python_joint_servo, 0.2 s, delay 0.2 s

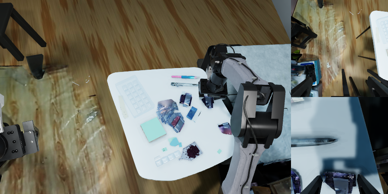R joints -15 127 95 -57 0 2, 405 -335 15, 0 0 -100, -30 -95 0, 58. L joints 13 77 99 -84 6 11, 276 280 324, 48 1 -88, 1 -100 0, 92. Camera 69 11 816, 44 -10 -89, -22 -98 0
right.servo_j([-0.262, 2.221, 1.661, -1.003, 0.008, 0.042])
right.gripper.move(0.058)
left.servo_j([0.228, 1.336, 1.735, -1.466, 0.111, 0.192])
left.gripper.move(0.092)

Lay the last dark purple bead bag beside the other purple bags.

right.servo_j([-0.275, 2.137, 1.719, -1.153, 0.009, 0.015])
right.gripper.move(0.059)
